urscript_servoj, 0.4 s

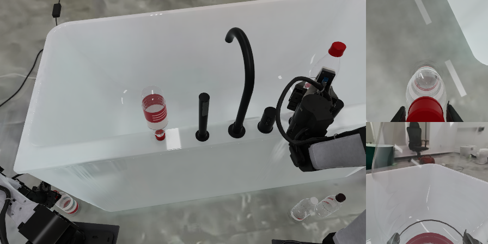R joints 14 99 31 64 39 1, 428 -309 740, 91 -42 -4, -42 -91 2, 60. L joints 64 183 95 4 25 76, 225 620 207, 41 -9 -91, -23 -97 0, 39. Camera -84 -4 1285, 56 8 -83, 9 -100 -4
servoj([0.2488, 1.7196, 0.5408, 1.1215, 0.6859, 0.0112]) # right
rq_move(89) # right
servoj([1.1218, 3.2005, 1.6612, 0.0623, 0.4335, 1.3250]) # left
rq_move(148) # left

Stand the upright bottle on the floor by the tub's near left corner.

servoj([0.2490, 1.5585, 0.5919, 0.9438, 0.6862, 0.0082]) # right
rq_move(118) # right
rq_move(178) # left
